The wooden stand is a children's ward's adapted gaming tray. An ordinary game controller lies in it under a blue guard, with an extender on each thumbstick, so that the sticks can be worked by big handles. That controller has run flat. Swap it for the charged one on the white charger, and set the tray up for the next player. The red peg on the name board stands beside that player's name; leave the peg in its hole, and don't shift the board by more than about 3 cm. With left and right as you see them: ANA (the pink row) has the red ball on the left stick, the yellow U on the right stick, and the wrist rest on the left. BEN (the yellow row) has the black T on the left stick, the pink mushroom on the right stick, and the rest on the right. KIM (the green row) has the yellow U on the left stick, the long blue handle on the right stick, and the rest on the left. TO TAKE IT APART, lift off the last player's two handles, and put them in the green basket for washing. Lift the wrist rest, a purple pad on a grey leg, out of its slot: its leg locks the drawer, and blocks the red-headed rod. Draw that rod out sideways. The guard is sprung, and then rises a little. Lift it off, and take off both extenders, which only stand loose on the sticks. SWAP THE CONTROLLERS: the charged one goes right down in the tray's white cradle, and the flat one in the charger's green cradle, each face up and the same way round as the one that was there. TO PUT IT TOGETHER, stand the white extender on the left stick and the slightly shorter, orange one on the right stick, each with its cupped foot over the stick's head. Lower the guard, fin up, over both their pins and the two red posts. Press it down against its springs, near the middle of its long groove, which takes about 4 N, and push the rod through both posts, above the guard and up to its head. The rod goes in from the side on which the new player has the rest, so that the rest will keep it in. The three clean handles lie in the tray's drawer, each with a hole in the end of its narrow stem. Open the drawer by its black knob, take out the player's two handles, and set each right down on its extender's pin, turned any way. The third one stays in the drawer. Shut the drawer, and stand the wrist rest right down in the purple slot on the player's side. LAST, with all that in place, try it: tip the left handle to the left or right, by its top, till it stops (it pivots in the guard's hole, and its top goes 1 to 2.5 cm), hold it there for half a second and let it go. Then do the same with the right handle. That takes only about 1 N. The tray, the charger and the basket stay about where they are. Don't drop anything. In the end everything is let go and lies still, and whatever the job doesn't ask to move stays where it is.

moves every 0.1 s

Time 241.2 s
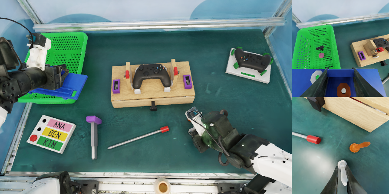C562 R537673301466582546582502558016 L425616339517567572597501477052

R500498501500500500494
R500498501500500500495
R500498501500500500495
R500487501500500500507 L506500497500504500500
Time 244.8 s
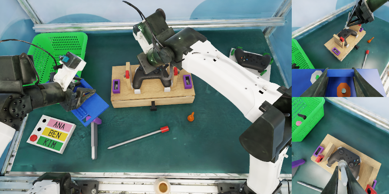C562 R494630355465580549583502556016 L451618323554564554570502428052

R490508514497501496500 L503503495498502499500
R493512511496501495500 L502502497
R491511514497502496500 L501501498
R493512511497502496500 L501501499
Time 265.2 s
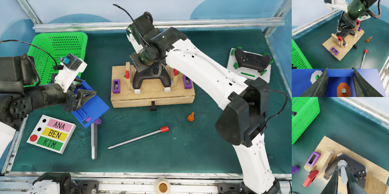C562 R489639361469583546584501554016 L451618322556564553569500427052

hold
R499498501
R499498501
R499497501
R499497501
R499497501
R499497501
R498497501
R498497501
R499497501
R499497501
R499497501
R499497501
R499497501
R499497501
R499497501
R499497501
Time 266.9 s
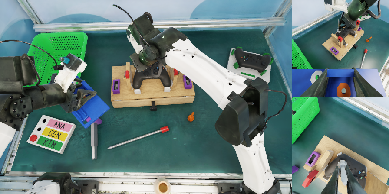C562 R489640361469583546584501554016 L451618322556564553569500427052

R499498501
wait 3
R499503500
R499506500
R499507499
R499510500
R499512499
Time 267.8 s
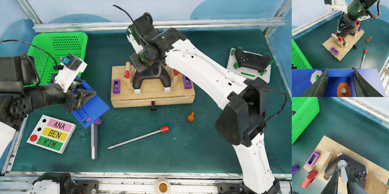C562 R489640361469583546584501554016 L451618322556564553569500427052

R499511499
R499507500
R498502500
R498500501
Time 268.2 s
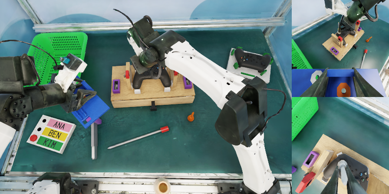C562 R489643361470584546584501554016 L451618322556564553569500427052

hold
hold
hold
hold
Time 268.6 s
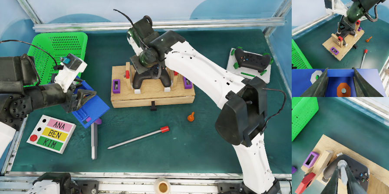C562 R489643361470584546584501554016 L451618322556564553569500427052

hold
R499498499
R499496499
R499495499
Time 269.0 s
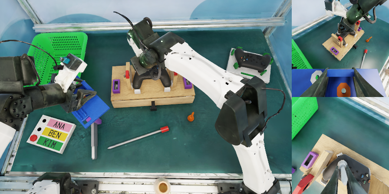C562 R489644361470584546584501554016 L451618322556564553569500427052

R500495499
R500495499
R500495498
R500494499
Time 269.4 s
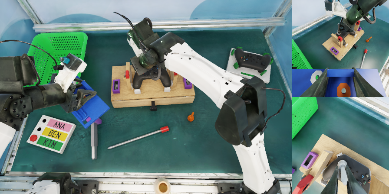C562 R489645362470584546584501554016 L451618322556564553569500427052

R500494499
R500494498
R500493498
R500492498
R500494498
R500497498
R500500498
R500502498
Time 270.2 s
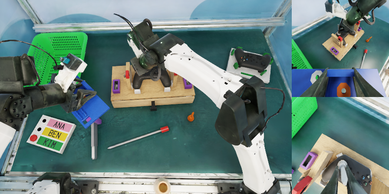C562 R489646362469583546584501554016 L451618322556564553569500427052

R500499498
R500499498
R500499498
R501498497
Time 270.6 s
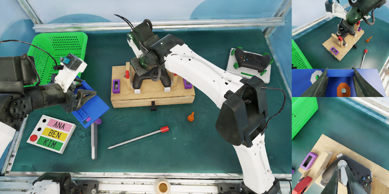C562 R488646362469583546584501554016 L451618322556564553569500427052

R501499497
R501499497
R501499497
R501499497
R501499497
R501499497
R501499498
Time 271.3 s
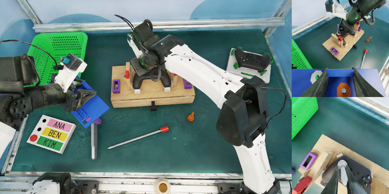C562 R488646362469583547584501554016 L451618322556564553569500427052

R501499498
R501499498
R501499498
R501499498
R501499498
R501499498
R501499498
R501499498
R501499498
R501499498
R501499498
R501499498
R500499498
R501499498
R501499498500499500526
R501499498500499500526
R500498499500500500515
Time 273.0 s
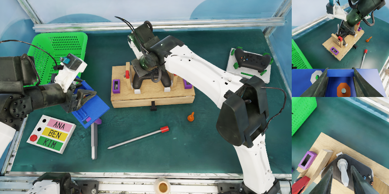C562 R489647361470584545584501554040 L451618322556564553569500427052

R498493501
R498492502
R497491503503500502500
R497490504503500502500
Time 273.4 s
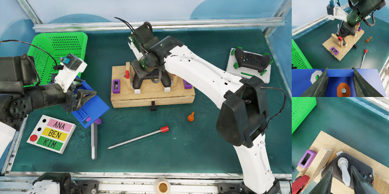C562 R489648360470585544584501554041 L451618322556564553569500427052

R497490504503500502500
R498481502503500502500
R500471501503500502500
R501459499503500502500
R500448500504500503500
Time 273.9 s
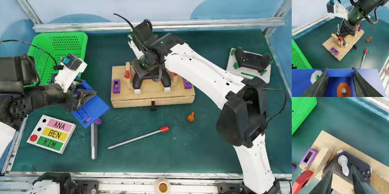C562 R490644359471585544584501554041 L451618322556564553569500427052

R506440495504500503500
R513438488503501502500
R524457479
R531474474501503501500
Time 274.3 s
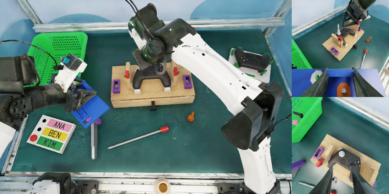C562 R494630354470584545584501554041 L451618322556564553569500427052

R536491472501504501500
R523495488503504502500
R519497494505504503500
R519498494506504504500
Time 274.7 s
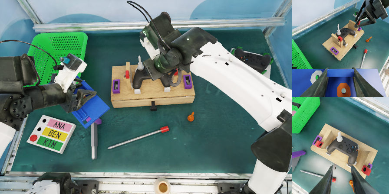C562 R503630343472586542585501553041 L451618322556564553569500427052

R528501486505504503500
R519493495506504504500
R519489498507505504500
R521494497507505504500
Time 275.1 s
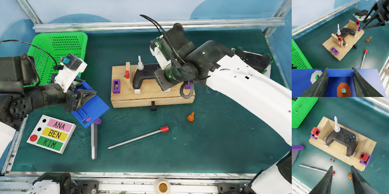C562 R510631335472586543586502551041 L451618322556564553569500427052

R530503488504505502500
R523499495505505502500
R521499497506505503500
R521504495506505503500
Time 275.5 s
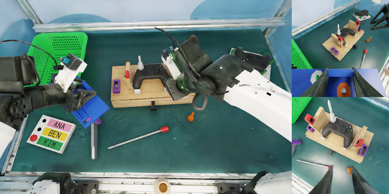C562 R518634328473586544587502549041 L451618322556564553569500427052

R528512488504506501500
R520505496504505501500
R517506499505505502500
R518513498505505502500
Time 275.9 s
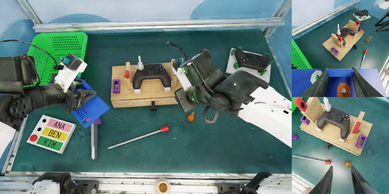C562 R525638321475586544589502546041 L451618322556564553569500427052

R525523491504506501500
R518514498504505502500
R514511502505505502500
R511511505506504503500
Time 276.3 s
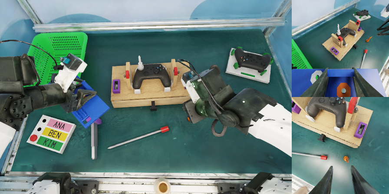C562 R532645315477587544590502544041 L451618322556564553569500427052

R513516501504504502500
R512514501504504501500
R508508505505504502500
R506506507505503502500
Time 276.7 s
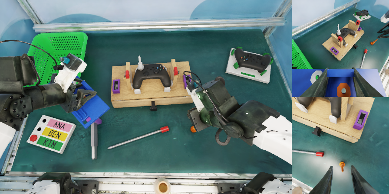C562 R536651311477587544591502542041 L451618322556564553569500427052

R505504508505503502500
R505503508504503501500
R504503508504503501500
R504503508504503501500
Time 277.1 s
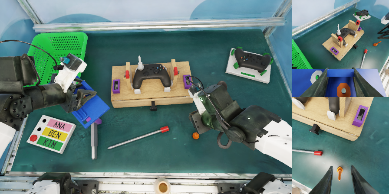C562 R538653310477587545591502541041 L451618322556564553569500427052

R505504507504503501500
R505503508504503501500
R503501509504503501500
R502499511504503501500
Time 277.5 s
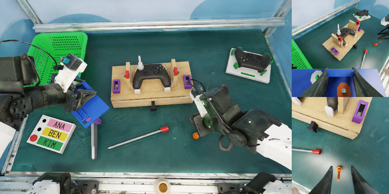C562 R539655309477586545591502541041 L451618322556564553569500427052

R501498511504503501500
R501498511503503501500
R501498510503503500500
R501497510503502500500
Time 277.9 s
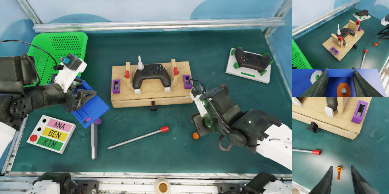C562 R539655309477586546592503540041 L451618322556564553569500427052

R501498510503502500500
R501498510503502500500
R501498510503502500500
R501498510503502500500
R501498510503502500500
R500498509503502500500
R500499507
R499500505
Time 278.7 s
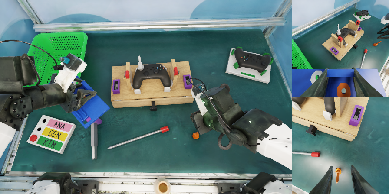C562 R539654311478585548592502539041 L451618322556564553569500427052

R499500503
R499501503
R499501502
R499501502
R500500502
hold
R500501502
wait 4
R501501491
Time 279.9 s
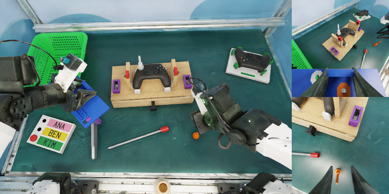C562 R539655311479585548592502538041 L451618322556564553569500427052

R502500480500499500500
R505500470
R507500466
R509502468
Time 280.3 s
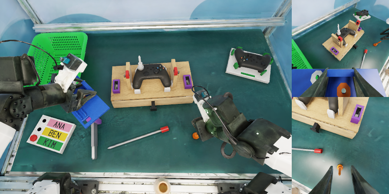C562 R539653305476583551592502540041 L451618322556564553569500427052

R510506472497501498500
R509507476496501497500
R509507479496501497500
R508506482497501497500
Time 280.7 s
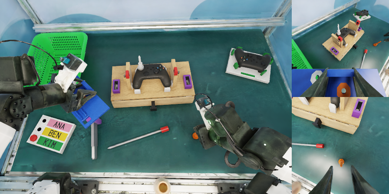C562 R540653299476583550592503539041 L451618322556564553569500427052

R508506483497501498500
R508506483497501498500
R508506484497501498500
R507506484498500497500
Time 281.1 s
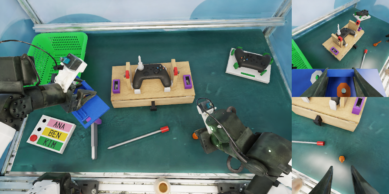C562 R541653296476583550592503539041 L451618322556564553569500427052

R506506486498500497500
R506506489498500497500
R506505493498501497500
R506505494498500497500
